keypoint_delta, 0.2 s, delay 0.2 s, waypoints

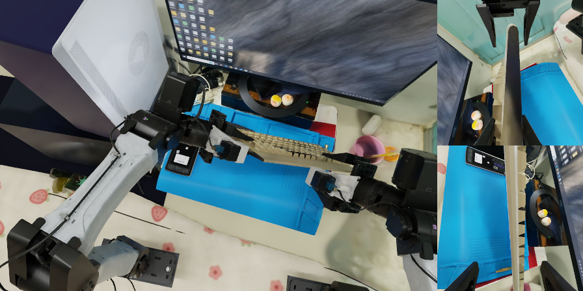R 224 593 179, -50 65 57, 30 -49 82, 69. L 60 573 233, 91 41 -8, -31 54 -78, 27. Camera 807, 0 93 38, 100 0 0

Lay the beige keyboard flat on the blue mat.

R494510511501502499506498505 L504505508507490527490517484
